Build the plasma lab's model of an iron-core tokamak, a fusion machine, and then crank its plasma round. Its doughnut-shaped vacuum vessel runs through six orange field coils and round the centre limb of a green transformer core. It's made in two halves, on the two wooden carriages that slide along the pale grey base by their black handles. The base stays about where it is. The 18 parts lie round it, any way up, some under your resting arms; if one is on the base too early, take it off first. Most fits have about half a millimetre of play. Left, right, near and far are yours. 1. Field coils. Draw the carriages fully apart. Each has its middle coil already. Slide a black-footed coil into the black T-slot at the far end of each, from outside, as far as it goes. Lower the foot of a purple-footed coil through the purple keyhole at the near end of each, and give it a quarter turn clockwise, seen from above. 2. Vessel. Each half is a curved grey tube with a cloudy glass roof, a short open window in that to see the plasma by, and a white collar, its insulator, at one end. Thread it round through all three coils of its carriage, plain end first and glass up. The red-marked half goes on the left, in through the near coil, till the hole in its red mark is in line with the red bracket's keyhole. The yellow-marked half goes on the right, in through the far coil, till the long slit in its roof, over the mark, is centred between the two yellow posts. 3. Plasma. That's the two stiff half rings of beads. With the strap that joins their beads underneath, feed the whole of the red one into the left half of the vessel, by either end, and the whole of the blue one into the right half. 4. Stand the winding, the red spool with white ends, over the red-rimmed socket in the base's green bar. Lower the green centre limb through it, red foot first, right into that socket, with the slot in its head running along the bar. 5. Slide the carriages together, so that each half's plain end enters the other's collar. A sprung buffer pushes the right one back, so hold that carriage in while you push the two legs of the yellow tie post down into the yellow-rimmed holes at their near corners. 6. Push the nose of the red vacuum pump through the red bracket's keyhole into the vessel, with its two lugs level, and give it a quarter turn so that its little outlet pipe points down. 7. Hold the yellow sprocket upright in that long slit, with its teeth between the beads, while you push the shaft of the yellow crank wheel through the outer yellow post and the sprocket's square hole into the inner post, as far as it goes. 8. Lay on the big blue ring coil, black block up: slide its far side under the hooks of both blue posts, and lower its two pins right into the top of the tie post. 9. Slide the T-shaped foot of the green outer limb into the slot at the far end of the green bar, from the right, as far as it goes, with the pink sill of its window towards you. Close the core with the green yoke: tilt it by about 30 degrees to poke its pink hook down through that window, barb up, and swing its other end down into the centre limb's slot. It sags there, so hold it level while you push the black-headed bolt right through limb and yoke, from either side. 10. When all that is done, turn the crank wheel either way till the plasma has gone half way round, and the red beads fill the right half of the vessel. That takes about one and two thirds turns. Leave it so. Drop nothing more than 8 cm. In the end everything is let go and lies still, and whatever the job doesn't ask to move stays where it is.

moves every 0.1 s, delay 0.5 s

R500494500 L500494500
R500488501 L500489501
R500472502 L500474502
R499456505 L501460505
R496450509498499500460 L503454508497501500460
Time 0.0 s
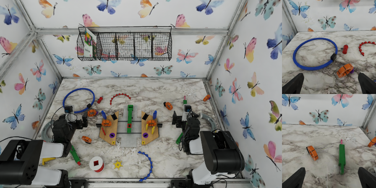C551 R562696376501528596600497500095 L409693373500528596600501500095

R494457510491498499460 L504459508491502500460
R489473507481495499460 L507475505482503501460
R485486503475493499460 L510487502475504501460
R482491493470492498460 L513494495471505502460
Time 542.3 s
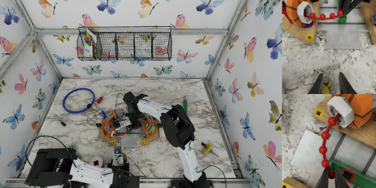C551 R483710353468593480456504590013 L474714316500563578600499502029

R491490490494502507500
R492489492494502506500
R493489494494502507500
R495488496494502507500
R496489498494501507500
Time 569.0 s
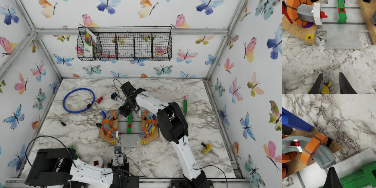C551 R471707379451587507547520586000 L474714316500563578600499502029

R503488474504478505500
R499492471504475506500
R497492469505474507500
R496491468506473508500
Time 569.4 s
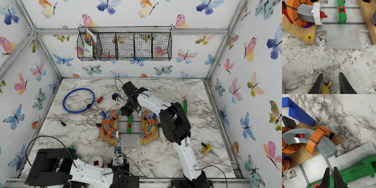C551 R475703376452587506544518588005 L474714316500563578600499502029

R495488467507472510500
R493487467508472511500
R493487467508472512500
R493487467508472513500
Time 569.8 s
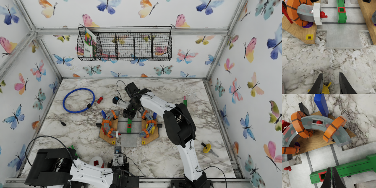C551 R477703368450587498525517595005 L474714316500563578600499502029

R493489469508473513500
R494490471507475513500
R493490479505481511500
R493494485504485510500
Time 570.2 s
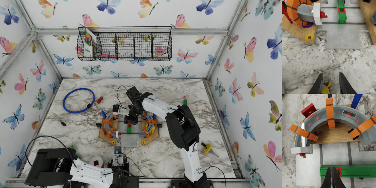C551 R478703358448585489501513599005 L474714316500563578600499502029

R494497489503489509500
R495498490502491508500
R494498492502494507500
R493497496502495507500
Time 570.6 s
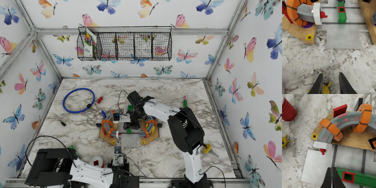C551 R478702350445581481478507597005 L474714316500563578600499502029

R493498497501496506500
R493498498501497506500
R494500497500498505500
R495502497499498505500
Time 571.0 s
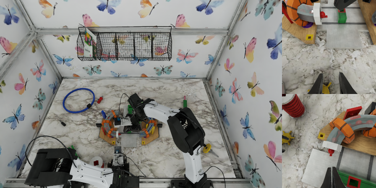C551 R478704348444580479471505596005 L474714316500563578600499502029

R495500497499498504500
R494498497499498504500
R495498497499498504500
R495498496498498504500
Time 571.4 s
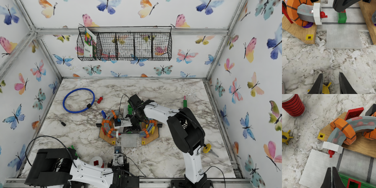C551 R478706348443580480469502595005 L474714316500563578600499502029

R496498496498498504500
R496497496498498503500
R497498497498498503500
R498499498
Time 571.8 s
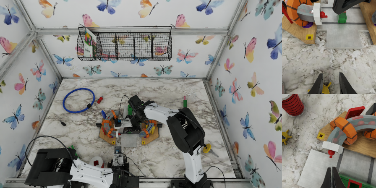C551 R478706348442579480469501595005 L474714316500563578600499502029

R498500499
hold
hold
hold
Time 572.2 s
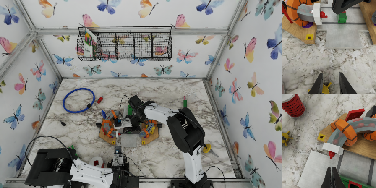C551 R477706347441578479468501595005 L474714316500563578600499502029

R500502501
hold
hold
hold
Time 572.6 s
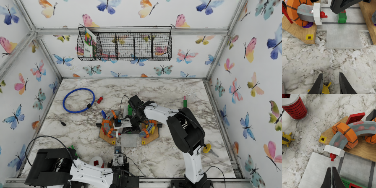C551 R477705347440577478467502594005 L474714316500563578600499502029

hold
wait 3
R500501501
R499503501
R498507501501503500500
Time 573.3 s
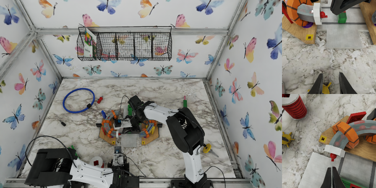C551 R477706347440577477467502594005 L474714316500563578600499502029

R497512500501504500500
R497513498500507499500
R497514497499509498500
R497510498500510498500
R497506500501511499500
R497502501501512499500
R497497502502512500500
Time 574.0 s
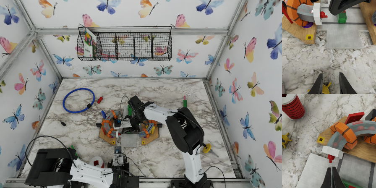C551 R476707347439576479468501595005 L474714316500563578600499502029

R496493504503512500500
R496490504503512501500
R495489504504512501500
R496489504504512501500
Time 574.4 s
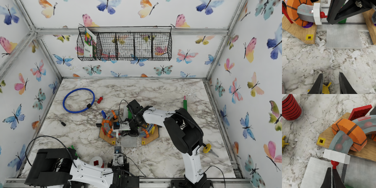C551 R475712345439577481474504597005 L474714316500563578600499502029

R495490504504512501500
R495489504503512501500
R496489505503512501500
R496489505503512501500
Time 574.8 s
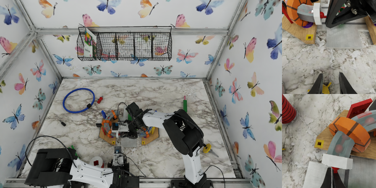C551 R473713344438577486484505599005 L474714316500563578600499502029

R496489505504512502500
R496489505504512502500
R496488505504510502500
R496487506505509503500
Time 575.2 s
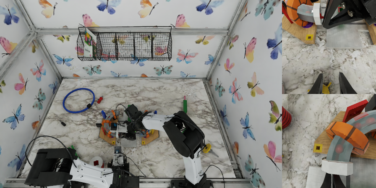C551 R472713344438578490491505599005 L474714316500563578600499502029

R497486506505506503500
R498486506505505503500
R498486506505504503500
R498486506505503503500
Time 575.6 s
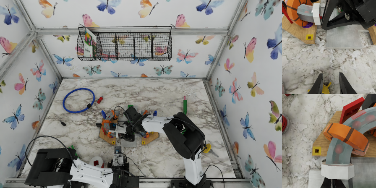C551 R471714343438579495499506600005 L474714316500563578600499502029

R498487505504503503500
R497491504503501502500
R499498501
R502504499
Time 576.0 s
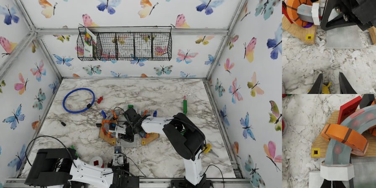C551 R471714343439579498504505600005 L474714316500563578600499502029

R503505499
R502504499
R502504499
R502504499
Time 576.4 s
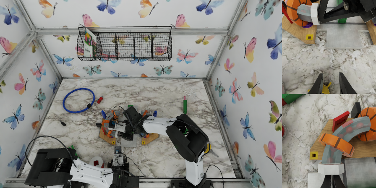C551 R469709345436577503506501600005 L474714316500563578600499502029

R502503499
R502503499
R502503499
R502503499
R501503499
R501502500
R501502500
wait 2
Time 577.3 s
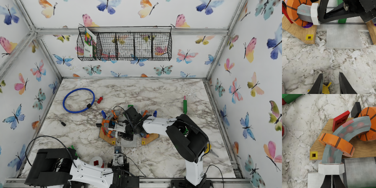C551 R470710345436577503506501600005 L474714316500563578600499502029

L498496502498501502500
L497491504496501504500
L493480506491502508500
L490469509486503511500
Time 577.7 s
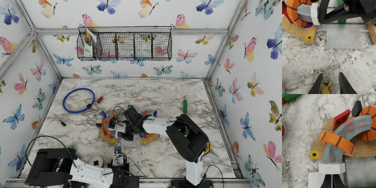C551 R470710345437577502506502600005 L474714316500563578600499502029

L484459509481505513500
L477456507478508515500
L466455502476512517500
L459455497474514517500
L453455489473517515500
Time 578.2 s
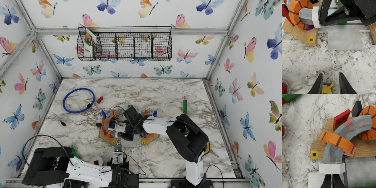C551 R470710345437577502506502600005 L472709318497567574600503501029

L450454483473518513500
L447457476474520510500
L446459472474520508500
L449469480476516504500
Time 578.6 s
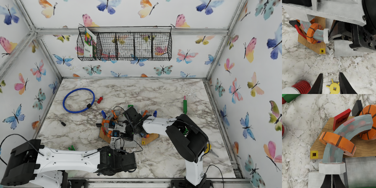C551 R470710345437577502506502600005 L465693322494579561599512495029

L454476490478513500500
L471488493484510500500
L481494504489508496500
L487496515492506493500
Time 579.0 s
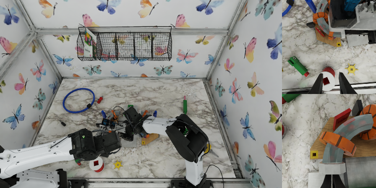C551 R470710345437577502506502600005 L452679320495589546597516481029

L484494528495501490500
L484492532500502489500
L486491534503504488500
L484491535506503489500
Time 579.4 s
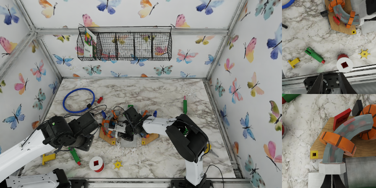C551 R470710345437577502506502600005 L436671319494596528595514471029

L493491528506505490500
L491490528508505491500
L485489529510504492500
L475487533511501492500
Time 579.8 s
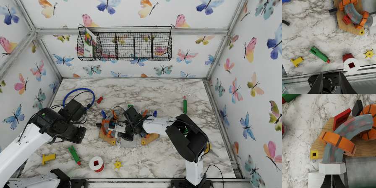C551 R470710345437577502506502600005 L427671325497597522597508479029

L484488528511503494500
L486487525511504495500
L487488522511505496500
L484487521511503496500
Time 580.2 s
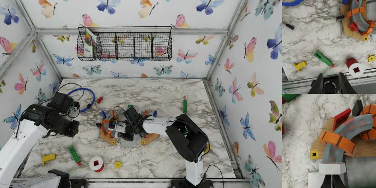C551 R470710345437577502506502600005 L418671333502597524598502482029

L486488521511503497500
L491488520511503497500
L494488518510503497500
L495488517509503497500
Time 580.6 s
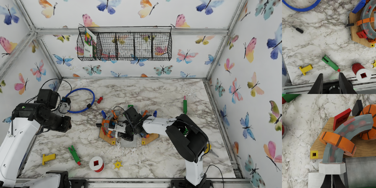C551 R470710345437577502506502600005 L410670337503596529599501485029

L496489516509503497500
L495489516509502498500
L495489515509502498500
L495489515509502498500
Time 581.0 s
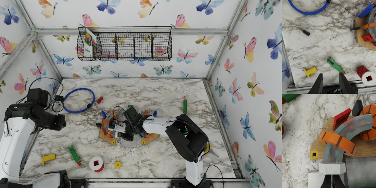C551 R470710345437577502506502600005 L405669339503595532599501486029

L497489515509502498500
L500489514508502498500
L502490514508503498500
L502490513507502498500
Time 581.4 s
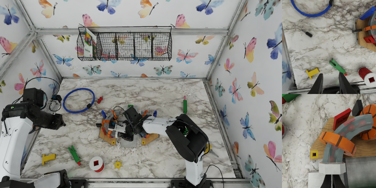C551 R470710345437577502506502600005 L402669340503594534599501487029

L502490513507502498500
L502490513507502497500
L501491511506501498500
L501494508504501498500
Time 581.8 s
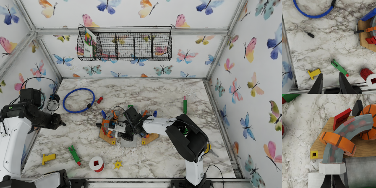C551 R470710345437577502506502600005 L401668341503594535599502487029

L501497504
hold
hold
hold
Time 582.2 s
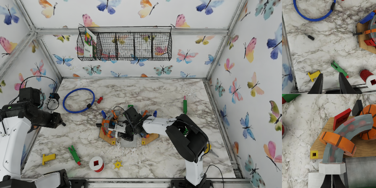C551 R470710345437577502506502600005 L401667343505592538599501486029

hold
R501500500500499500500
R502500500500497500500
R504499501500493500500
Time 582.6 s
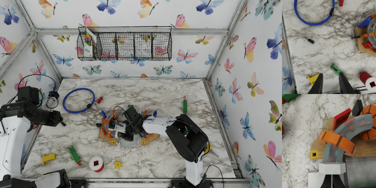C551 R470710345437577502506502600005 L401666344507591541599500485029

R506498500500489500500
R507488502500487500500
R506479501500485500500
R499466492500486499540
R494459483499488497540
R489462470498491495540
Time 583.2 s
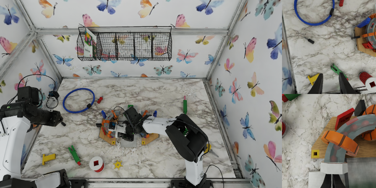C551 R470711344437578500502502600005 L401666344507591541599500485029

R484464462498494495540
R484467459498496494535
R484474462500499494516
R485479465501502494500
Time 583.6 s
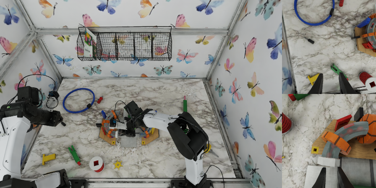C551 R471705346437578494490500600033 L401666344507591541599500485029

R485484464502503494500
R490484476502504496500
R489484478503505497500
R488483476504505497500
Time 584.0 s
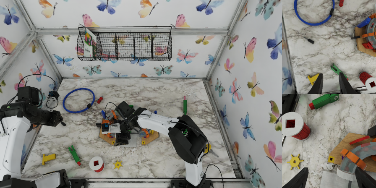C551 R464698334443581485479504598087 L401666344507591541599500485029

R486483472504505497500
R487482476504504499500
R489485482504504500500
R492487488504505500500
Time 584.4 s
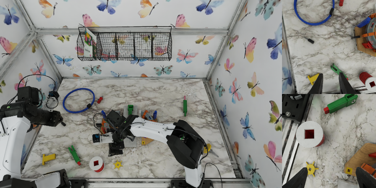C551 R459698322449584483477506597087 L401666344507591541599500485029

R491488489504505501500
R491488489504504501500
R492487493503504502500
R492489499503504502500
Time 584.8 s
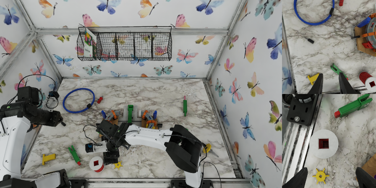C551 R455699312453587484477505597087 L401666344507591540599500485029

R491491502503504503500
R490494502503503503500
R489496500503503503500
R491497501502503502500
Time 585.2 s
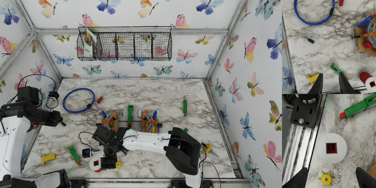C551 R454699308455588485478505597087 L401666344506591540599500485029

R491499501502503502500
R492501502502503501500
R493500502502502501500
R494499502502502501500
